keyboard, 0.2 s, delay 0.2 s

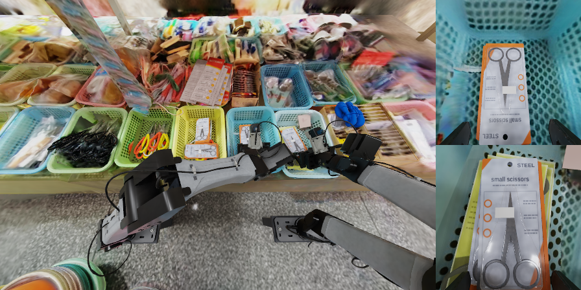R 365 515 230, -13 77 62, 96 -7 28, 75. L 140 498 258, 8 61 79, 99 -11 -1, 76. Camera 575, -1 89 46, 100 1 0

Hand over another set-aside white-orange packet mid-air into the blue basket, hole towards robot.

R> x7 L> r2 x1
